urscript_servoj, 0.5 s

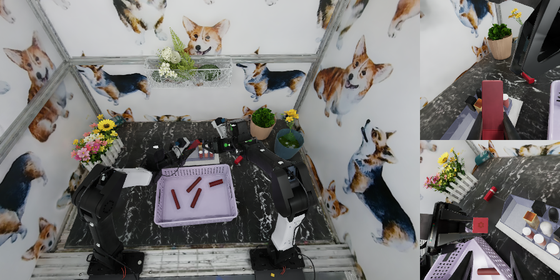R joints 16 103 74 -8 -43 13, 424 -48 186, 34 82 -45, 60 -56 -58, 42. L joints -23 109 52 46 30 17, 432 25 160, 58 -79 -16, -81 -55 -20, 20. Camera -129 -44 889, 64 -2 -77, -3 -100 0
servoj([0.2832, 1.8007, 1.2951, -0.1444, -0.7493, 0.2241]) # right
rq_move(141) # right
servoj([-0.4079, 1.8985, 0.9122, 0.8028, 0.5307, 0.2975]) # left
rq_move(201) # left

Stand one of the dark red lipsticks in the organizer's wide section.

servoj([0.3044, 1.7819, 1.2713, -0.0564, -0.6966, 0.2957]) # right
rq_move(140) # right
servoj([-0.3898, 1.9590, 0.8931, 0.9381, 0.5504, 0.2947]) # left
rq_move(238) # left
